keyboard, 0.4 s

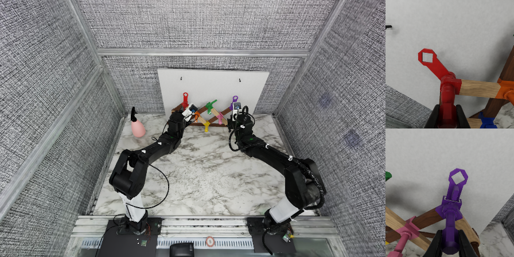R 233 617 617, 5 15 99, 98 -21 -1, 19. L -51 615 640, 13 8 99, 75 64 -15, 19. Camera 886, 0 77 64, 100 0 0

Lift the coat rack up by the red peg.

R> x19 L> a1 r1 x14
